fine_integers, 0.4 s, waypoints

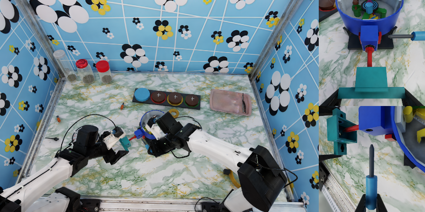R 211 3 101, 0 58 -82, 50 -71 -50, 13. L 240 136 86, 45 -63 -64, -81 -59 0, 79. Camera -93 -31 884, 56 1 -83, 2 -100 1
21122,326,10057,-24515,-6607,-2169,1312,24040,13613,8601,22577,-11525,10621,7929

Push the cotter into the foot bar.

21145,349,10073,-24505,-6591,-2191,0,24824,12960,8878,22607,-11472,10855,3844
